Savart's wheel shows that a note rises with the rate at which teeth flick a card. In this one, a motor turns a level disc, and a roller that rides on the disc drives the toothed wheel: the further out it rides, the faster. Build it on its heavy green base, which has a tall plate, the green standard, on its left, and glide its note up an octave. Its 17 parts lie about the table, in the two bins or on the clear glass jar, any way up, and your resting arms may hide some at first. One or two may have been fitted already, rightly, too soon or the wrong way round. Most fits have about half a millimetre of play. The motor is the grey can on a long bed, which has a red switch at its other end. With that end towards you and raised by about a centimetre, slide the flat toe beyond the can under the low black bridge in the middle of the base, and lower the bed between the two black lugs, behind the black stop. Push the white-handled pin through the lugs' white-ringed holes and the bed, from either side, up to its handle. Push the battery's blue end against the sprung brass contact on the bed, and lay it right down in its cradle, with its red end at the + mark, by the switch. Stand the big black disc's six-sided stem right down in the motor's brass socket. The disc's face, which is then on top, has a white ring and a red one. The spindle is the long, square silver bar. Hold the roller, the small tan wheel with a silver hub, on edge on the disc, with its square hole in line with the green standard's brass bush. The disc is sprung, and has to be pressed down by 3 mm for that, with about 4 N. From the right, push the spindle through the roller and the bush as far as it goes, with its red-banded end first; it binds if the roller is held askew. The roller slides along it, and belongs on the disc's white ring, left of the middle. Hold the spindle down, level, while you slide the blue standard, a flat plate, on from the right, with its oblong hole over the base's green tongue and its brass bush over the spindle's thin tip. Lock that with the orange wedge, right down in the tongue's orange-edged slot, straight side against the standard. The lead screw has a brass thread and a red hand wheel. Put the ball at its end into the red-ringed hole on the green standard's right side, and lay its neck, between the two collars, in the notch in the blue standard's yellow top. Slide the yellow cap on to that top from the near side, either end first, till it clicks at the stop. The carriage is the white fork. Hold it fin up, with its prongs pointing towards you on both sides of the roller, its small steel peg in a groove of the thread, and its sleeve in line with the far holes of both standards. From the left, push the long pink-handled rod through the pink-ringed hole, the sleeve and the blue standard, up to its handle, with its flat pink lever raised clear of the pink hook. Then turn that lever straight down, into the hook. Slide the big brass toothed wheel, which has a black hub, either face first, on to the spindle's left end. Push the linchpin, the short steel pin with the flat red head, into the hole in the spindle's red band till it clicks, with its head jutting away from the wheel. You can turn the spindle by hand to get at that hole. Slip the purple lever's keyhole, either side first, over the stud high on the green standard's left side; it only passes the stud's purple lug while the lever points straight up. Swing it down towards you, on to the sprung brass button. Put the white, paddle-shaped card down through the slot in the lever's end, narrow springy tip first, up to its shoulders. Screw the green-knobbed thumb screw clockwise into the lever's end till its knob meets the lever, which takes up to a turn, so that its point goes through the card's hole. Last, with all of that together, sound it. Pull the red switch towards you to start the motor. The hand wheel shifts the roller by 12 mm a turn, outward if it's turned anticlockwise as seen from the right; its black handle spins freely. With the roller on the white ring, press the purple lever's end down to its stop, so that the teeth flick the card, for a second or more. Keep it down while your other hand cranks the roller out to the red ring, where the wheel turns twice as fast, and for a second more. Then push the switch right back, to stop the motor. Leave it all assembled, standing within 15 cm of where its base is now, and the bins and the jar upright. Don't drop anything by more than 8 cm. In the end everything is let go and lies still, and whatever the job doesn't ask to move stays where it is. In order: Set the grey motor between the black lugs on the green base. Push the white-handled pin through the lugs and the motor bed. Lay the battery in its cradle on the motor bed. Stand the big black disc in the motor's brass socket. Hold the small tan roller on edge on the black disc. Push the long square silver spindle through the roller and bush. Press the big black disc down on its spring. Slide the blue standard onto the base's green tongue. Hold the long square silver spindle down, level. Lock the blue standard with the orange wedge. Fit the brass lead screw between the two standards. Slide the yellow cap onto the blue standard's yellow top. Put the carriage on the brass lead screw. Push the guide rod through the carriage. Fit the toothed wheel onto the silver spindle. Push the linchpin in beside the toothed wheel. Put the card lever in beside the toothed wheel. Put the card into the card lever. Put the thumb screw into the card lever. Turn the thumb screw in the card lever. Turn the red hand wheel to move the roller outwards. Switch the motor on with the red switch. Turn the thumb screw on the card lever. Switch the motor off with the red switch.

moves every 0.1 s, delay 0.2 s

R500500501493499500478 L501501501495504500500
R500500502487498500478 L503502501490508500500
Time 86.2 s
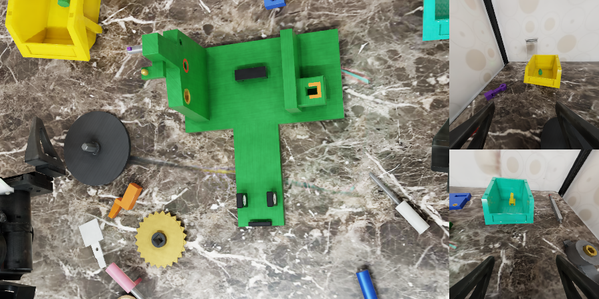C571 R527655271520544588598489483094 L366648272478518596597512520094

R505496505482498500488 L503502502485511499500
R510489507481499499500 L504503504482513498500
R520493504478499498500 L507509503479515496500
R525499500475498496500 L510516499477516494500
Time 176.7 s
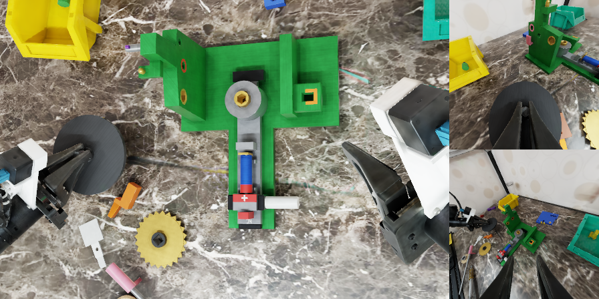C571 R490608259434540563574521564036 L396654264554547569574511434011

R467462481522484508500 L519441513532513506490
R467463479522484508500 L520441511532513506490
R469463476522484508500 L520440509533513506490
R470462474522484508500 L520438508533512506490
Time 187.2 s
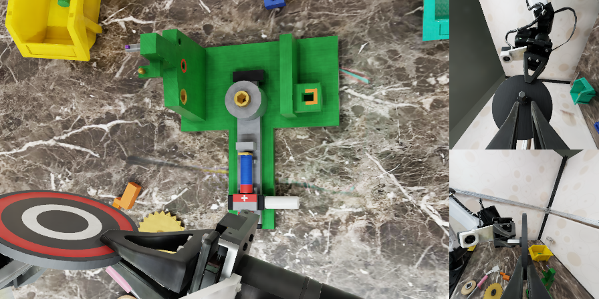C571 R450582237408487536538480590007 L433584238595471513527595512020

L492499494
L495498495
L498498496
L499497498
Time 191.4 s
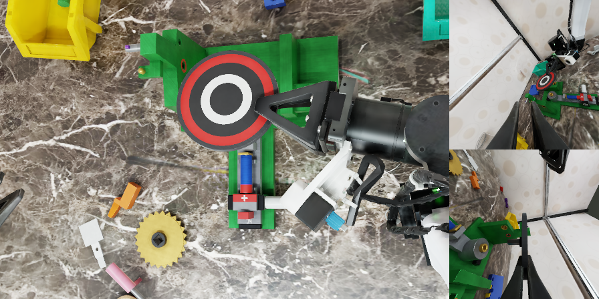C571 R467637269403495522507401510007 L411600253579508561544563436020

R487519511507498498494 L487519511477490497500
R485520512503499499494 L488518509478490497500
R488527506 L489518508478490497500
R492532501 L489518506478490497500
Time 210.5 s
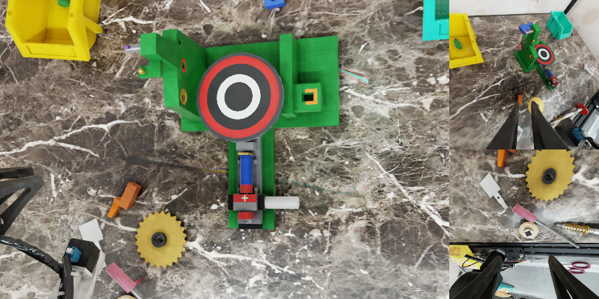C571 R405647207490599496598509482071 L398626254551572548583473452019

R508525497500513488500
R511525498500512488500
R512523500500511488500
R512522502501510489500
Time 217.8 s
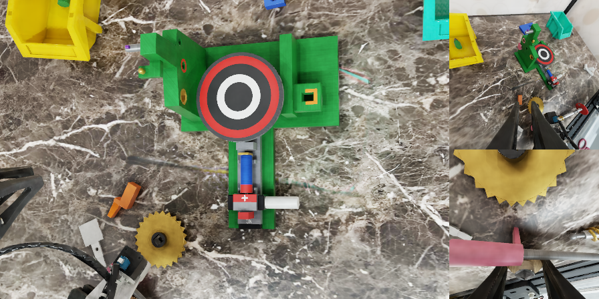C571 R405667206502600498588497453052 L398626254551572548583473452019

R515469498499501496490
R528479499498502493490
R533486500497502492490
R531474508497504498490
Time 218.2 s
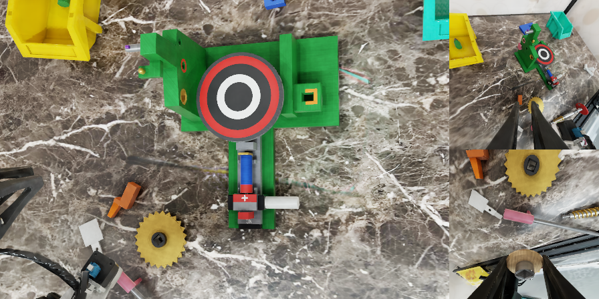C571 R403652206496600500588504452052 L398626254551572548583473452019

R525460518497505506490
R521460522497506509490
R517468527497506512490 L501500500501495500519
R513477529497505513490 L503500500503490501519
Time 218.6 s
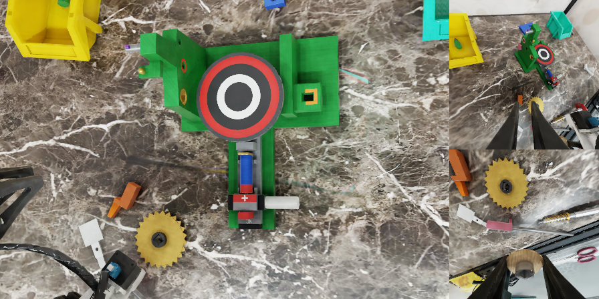C571 R415644210500600498585499447052 L398626254551572548583473452019

R510485528496503512490 L503499500504488502510
R508485532497503514490 L505495502508485501500
R508485533498503515490 L505493504510483501500
R509485530498502515490 L506495504510483500500
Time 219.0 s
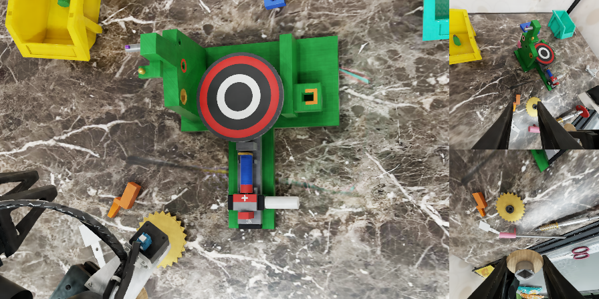C571 R422639219492600497580505440052 L400628252548572550586475455038

R510483531499502516490 L512491505512483497500
R511483532500502517490 L518487507514483494500
R511485529500502516490 L520486507514485493500
R513484529501503516490 L523481507515486489500
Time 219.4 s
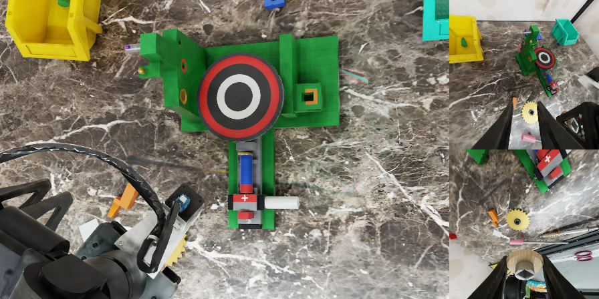C571 R430636231479598497574513434052 L407628249542567561590478462038

R515484529502503517490 L525478508514486487500
R515485526502502517490 L526478506513488486500
R519483524503502517490 L528476506512488484500
R520482523503502518490 L528477505512488482500
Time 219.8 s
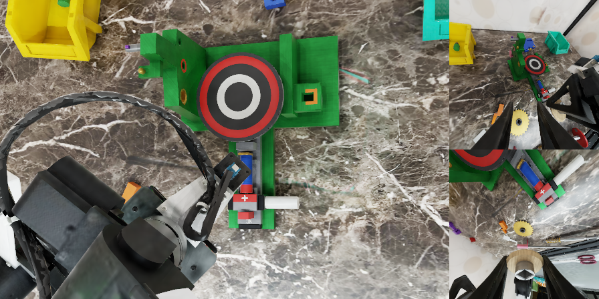C571 R441634240470595500566521427052 L418626246545557569589473464038

R520483520503502517490 L528479503510489482500
R522484517504503519490 L530481502509489481500
R523484514505502520490 L532482501507489480500
R520485510505501519490 L529483501507489481500
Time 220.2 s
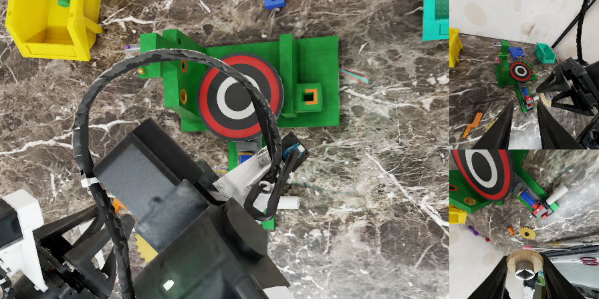C571 R452631246459591505556530423052 L430623244549546574586463465038

R514483510506500520490 L530487500506488480500
R510484509507499521490 L530489499505486480500
R507486506506499520490 L529491498504486481500
R501485507507497519490 L523495500504485483500
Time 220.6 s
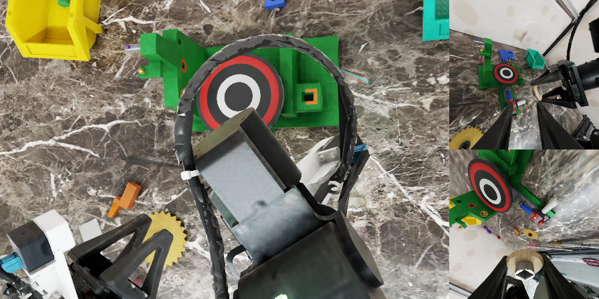C571 R462630247449585510546538420052 L441622240553538576582453467038

R494483508508495518490 L516495502504484484500
R490484508508494517490 L511496503504485486500
R490486507508494514490 L508496503504486488500
R490486506507495513490 L505496504504488490500
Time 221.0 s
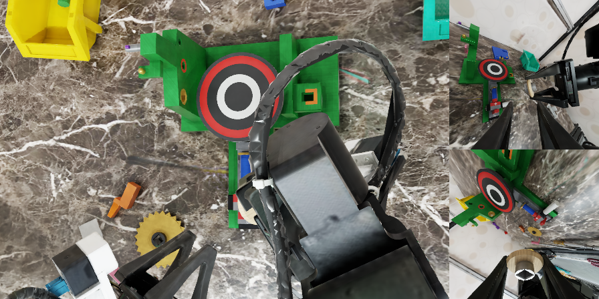C571 R467630248437577515538546420052 L452625236550531581578443473038

R491485506507495511490 L503496504503489491500
R492486506507495511490 L503495504503491492500
R492487505506496509490 L500494504502492494500
R493488504505496507490 L502493504502494495500
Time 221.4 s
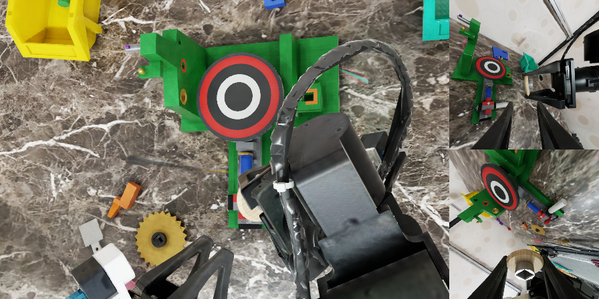C571 R466629249432572516535551421052 L455627236546527585576439478038

R492488503505496506490 L504492504502495496500
R493488503505496506490 L507492504502496497500
R494490503504496505490 L507491504502496497500
R496492502503497503490 L504489505502496497500
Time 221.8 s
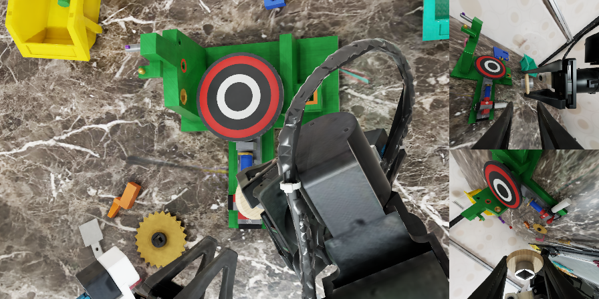C571 R466628249430570516535553423052 L455628236545526586576438479038

R498496502502498502490 L502489505502496497500
R499497501 L501490504502496497500
R500498502 L500491504502497497500
L500492504502497497500
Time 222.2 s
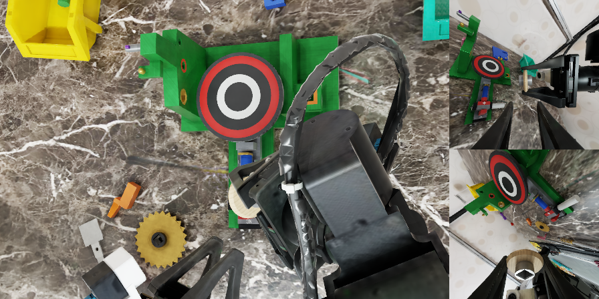C571 R464627250427567516535556425052 L457627236545526586575438480038

L500492503501497498500
L500494503
L500497502
L499503500
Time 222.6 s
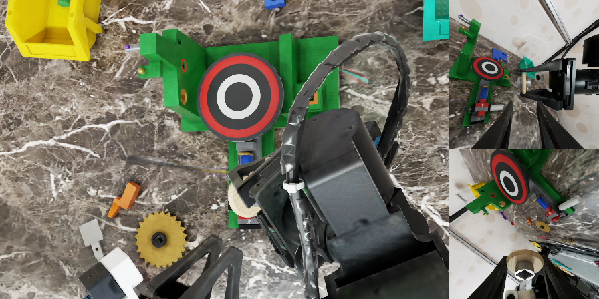C571 R465626250427566516535557426052 L457625237543523587574436481038

L499505500
L499504499
L499504499
L499503499
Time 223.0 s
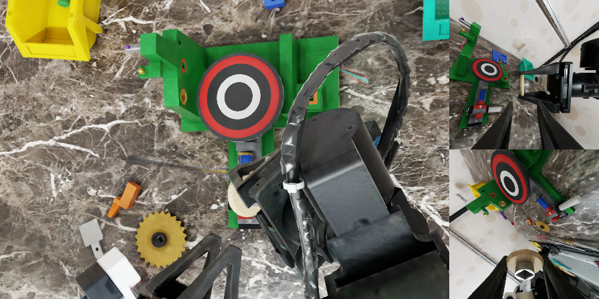C571 R464626250427566517535557426052 L457624237542523588574435481038

L499503499
L499502500
hold
hold
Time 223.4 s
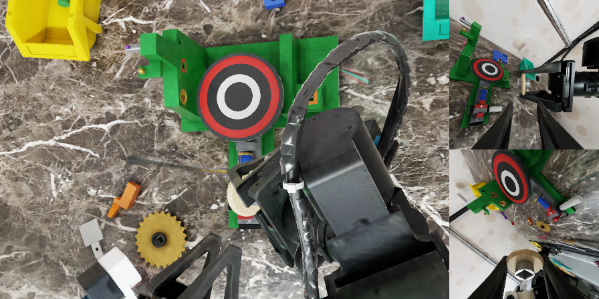C571 R464626250427566517535557426052 L457625237542524588575436481038

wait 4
L501502505500499500500
L502503510500497501500
L505504513
L507502517
L507495514
L508491512501500497500
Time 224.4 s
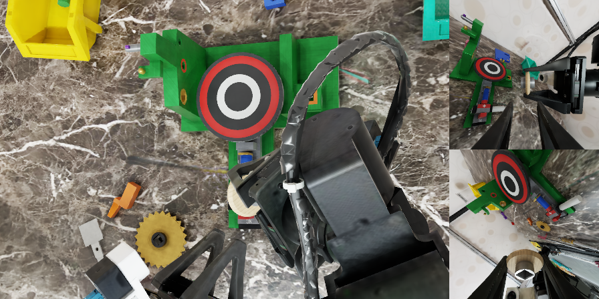C571 R465626250427566517535557426052 L457629239539526588578439484038

L510490511502501496500
L510491512502501497500
L509492510502501497500
L509491509502501497500
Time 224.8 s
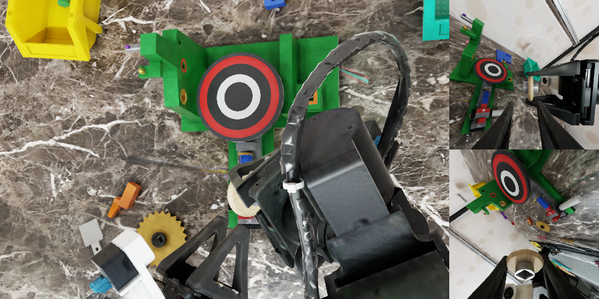C571 R465626250427566517535557426052 L458629242538526589577438485038

L509490509502501497500
L510491511502501497500
L509492511502501498500
L508492508502501498500
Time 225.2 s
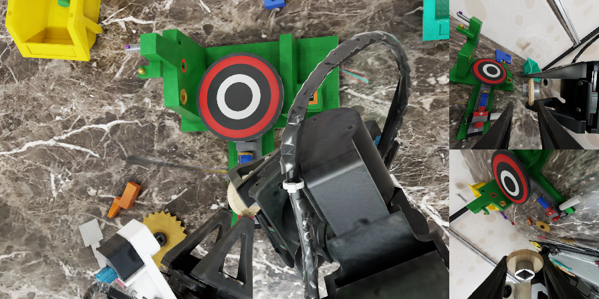C571 R465626250427566517535557426052 L459630244538526589577438485038

L507491506502502498500
L507490504502502497500
L506490504502501497500
L506490504502501497500
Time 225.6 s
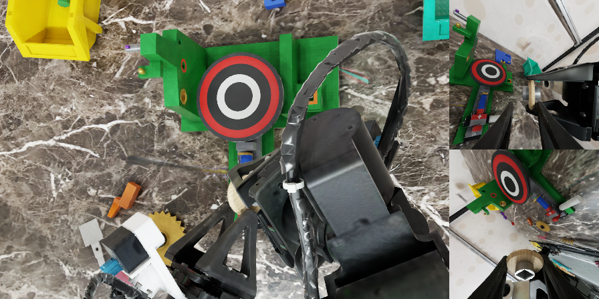C571 R465626250427566517535557426052 L459630245538527588577439485038

L505490504502501498500
L505491503
L503495502
L502498501
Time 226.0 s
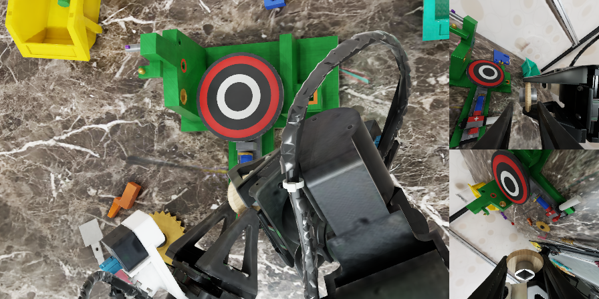C571 R465626250427566517535557426052 L461628246540525588576437484038

hold
L500501500500500500462
L499500500500500500462
L500500500500500500484
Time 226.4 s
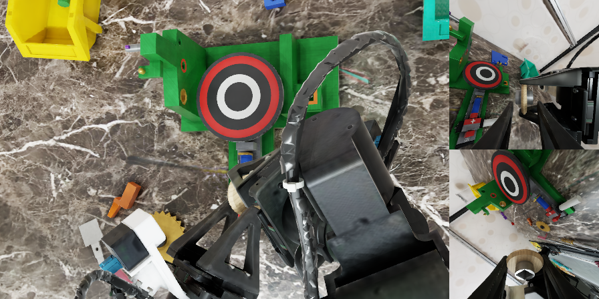C571 R465626250427566517535557426052 L461628246540524588576437483027

L500500499500500500494
L500500499500500500494
L500500499500500500494
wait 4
R499501499500500500514
R499500499500500500509
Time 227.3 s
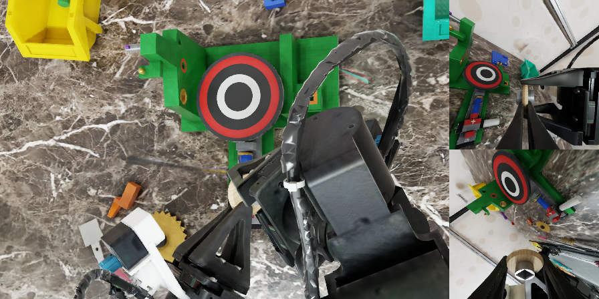C571 R465626250427566517535557426052 L461628246540524588576437483007

R500501499500501500508
hold
hold
hold
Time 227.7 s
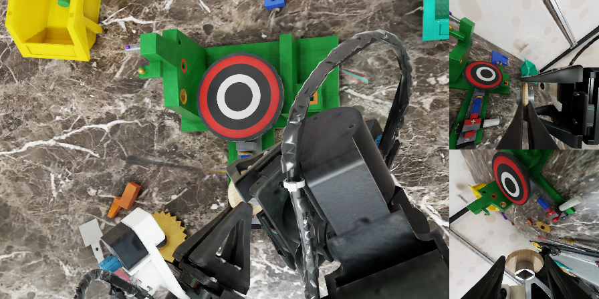C571 R465626251427567517535557425060 L461628246540524588576437483007

hold
R509493497
R518486494
R525478491
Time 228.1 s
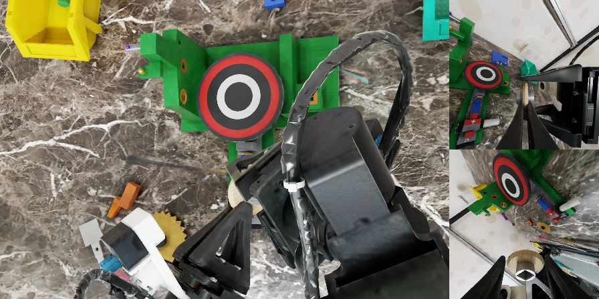C571 R465626251427567518534557425060 L461628246540524588576437483007

R528471489
R518474489501496501500
R507481490501495501500
R501489490500495501500
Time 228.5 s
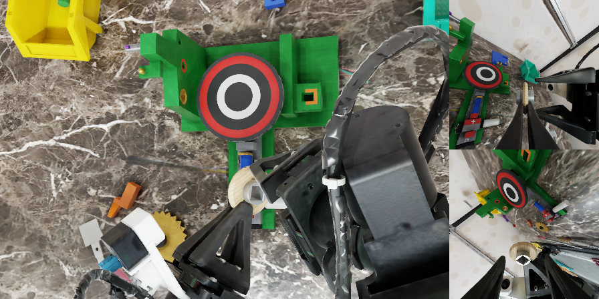C571 R473621250429567520532556424060 L461628246540524588576437483007

R499492492500496501500
R499491494501497502500
R499490495501497502500
R499491496502497502500
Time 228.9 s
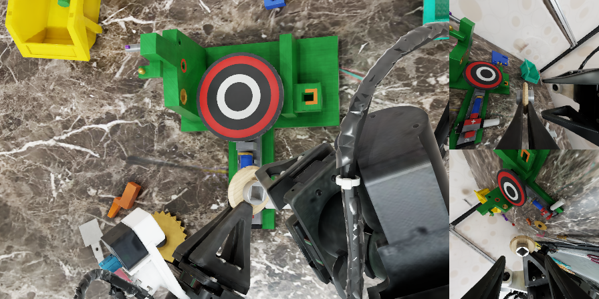C571 R473621249429568518534555424060 L461628246540524588576437483007

R499492498
R500495499
R500498500
hold
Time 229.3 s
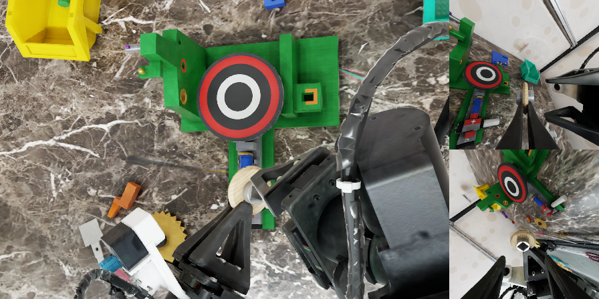C571 R473619248427567517535557425060 L461628246540524588576437483007

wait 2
R507507508 L498503507501499504493
R513513514 L496506514502499508493
R519521519505499496500 L495512520503499514493
R520529521510497492500 L494517526503499518493
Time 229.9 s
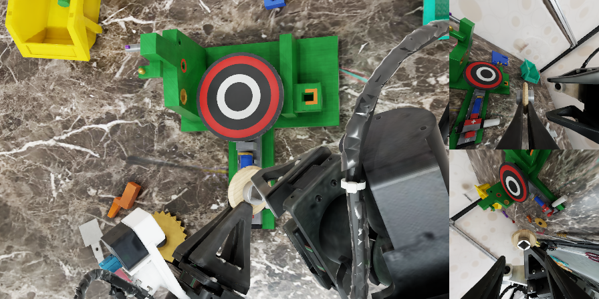C571 R475618249427566518534558426060 L460628247539524589577439483007

R520536522513495488500 L496518527503500520493
R524542525514494484500 L498515527503500519493
R519537521510496486500 L501508519503501514493
R522538523510496485475 L500508519503500514493
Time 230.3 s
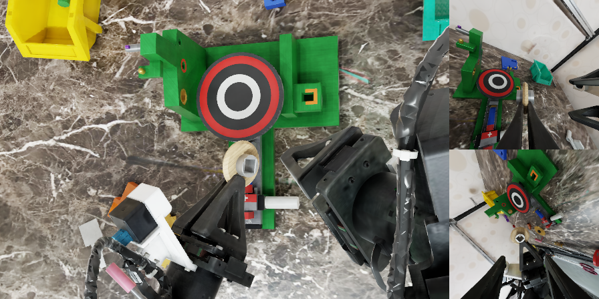C571 R481622254430568523539563433060 L457634254531528591587454485007

R525539523511496484475 L498509520503499514493
R523535520509497486487 L498507519502499512493
R526538520509497484500 L495508521502496513493
R528538521510496483500 L494506522503495513493
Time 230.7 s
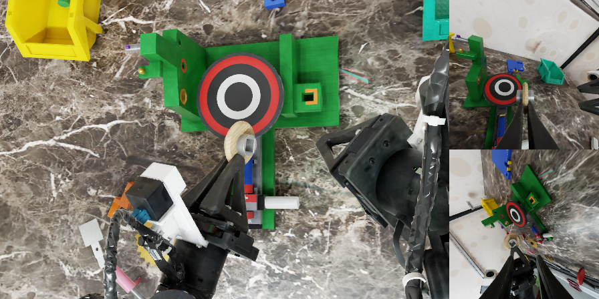C571 R488629261439573530550565443036 L455638261524531592594470485007

R525534519508497485500 L495506519502495512493
R529536520508497484500 L492508518502493513493
R532536520508497483500 L491506516502491514493
R528533517507497485500 L492505514502492512493
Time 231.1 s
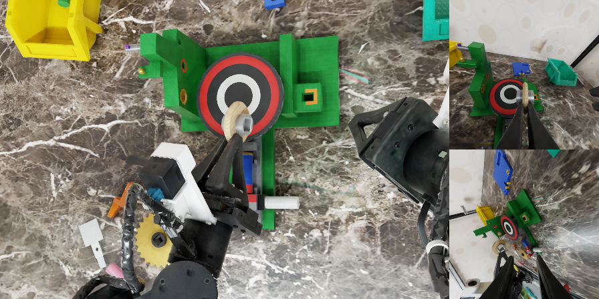C571 R494634266446577535558564450036 L454639265518531593597479488007

R531535517507497483500 L493504510502491514493
R533535518507497482500 L494503506503490515493
R530532516506497484500 L496502504503491513493
R535533516506498483500 L497508508502494510493
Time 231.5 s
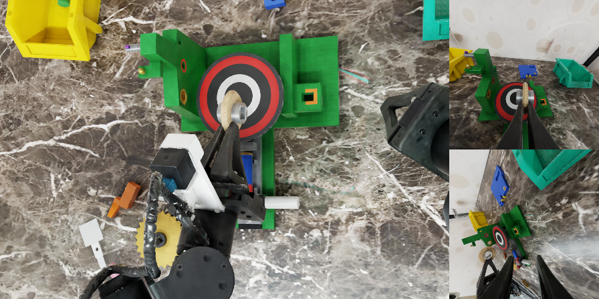C571 R502639271455580540568560458036 L452640269508529595599491494007

R537532516506497482500 L498514511500497506493
R533530514505498483500 L499514512500498504493
R536530515505498482500 L501514514
R538529515505498481500 L501512518
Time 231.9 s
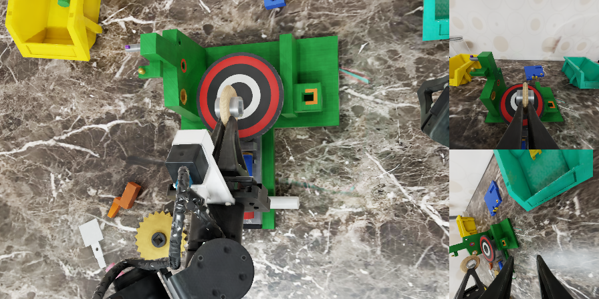C571 R512644275465582546577553464036 L451642270500528596600501499007

R535528512504499483500 L502509517
R539528512504499483500 L503506513
R541527512504499482500 L505501508501501497493
R538526511503499483500 L507499505501502497493
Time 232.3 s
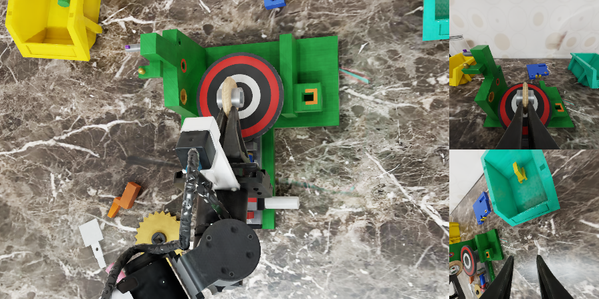C571 R522647280477583551584543469036 L450646274497528596600503502007

R540526511503499482500 L507500505501502497493
R541525512503499481500 L506501504
R538523511503500483500 L505502504
R542522511503501482500 L504502503
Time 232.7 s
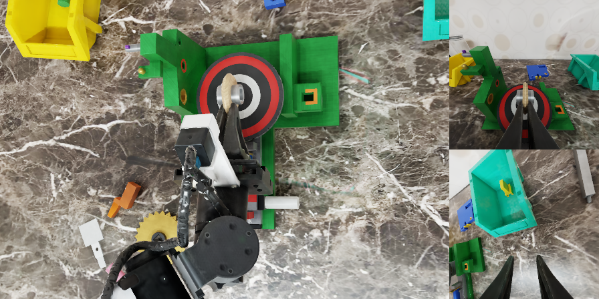C571 R535650283490582556591530472036 L451646275498527596600502502007

R544520512503501482500 L502501503
R541519511503501483500 L501500502
R543518512503501483500
R540515514504500483500
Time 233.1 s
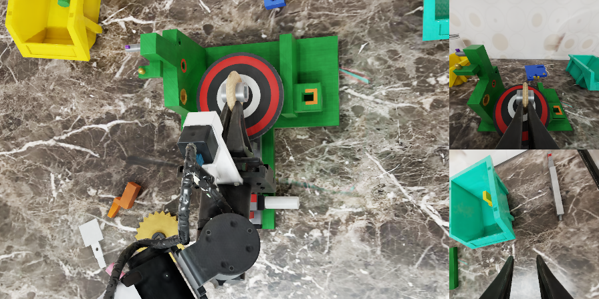C571 R547653286502580560595517473036 L452646275500527596600500500007

R538513514504500484500
R530511513503500487500
R523510515504499490500
R517509518504498492500
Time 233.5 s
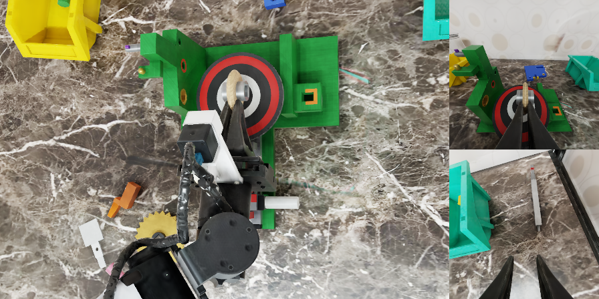C571 R557656288512577562596505474036 L452646276500527596600500500007

R514510518504498494500
R512511517504499495500
R510511514503499496500
R508510513503499497500
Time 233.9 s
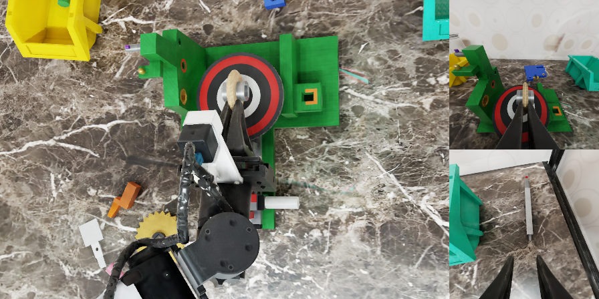C571 R561657292515574565597500477036 L452646276500527596600500500007

R508510513503499498500
R507510513503499498500
R506510512503499498500
R504510509
